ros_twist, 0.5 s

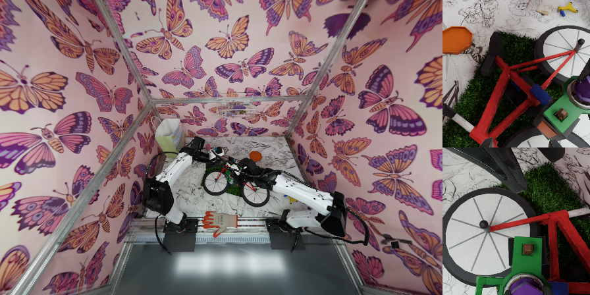R 235 -9 213, 47 53 -71, 76 -65 1, 20. L 306 63 229, 4 -84 -55, -100 -6 1, 39. Camera -116 49 883, 64 1 -77, 0 -100 -2

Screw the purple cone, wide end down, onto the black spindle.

right_twist: {linear: {x: 0.000, y: 0.000, z: 0.000}, angular: {x: 0.00, y: 0.00, z: 0.00}}
right_gripper: {position: 0.000}
left_twist: {linear: {x: 0.070, y: -0.078, z: -0.064}, angular: {x: 0.57, y: -0.07, z: -0.26}}
left_gripper: {position: 0.039}
